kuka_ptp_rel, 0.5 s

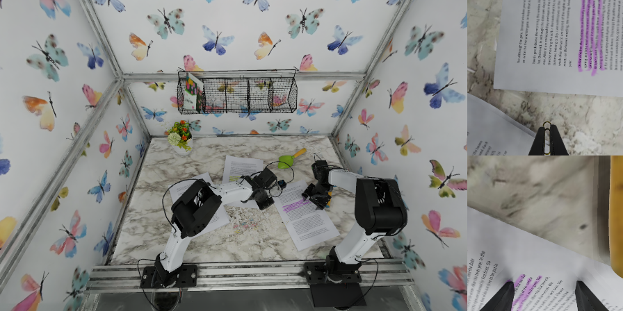R joints -1 101 56 -44 0 45, 284 -308 14, 1 0 -100, -72 -69 -1, 60. L joints -52 119 82 -25 9 14, 284 -95 44, 17 -44 -88, -93 -36 0, 7. Camera -122 73 873, 63 -2 -77, -2 -100 0

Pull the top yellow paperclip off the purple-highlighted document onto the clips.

R: GRIP(60.1)
L: PTP_REL {A1 -0.14, A2 -0.79, A3 -0.64, A4 -0.07, A5 -0.08, A6 -0.13}
L: GRIP(0.0)
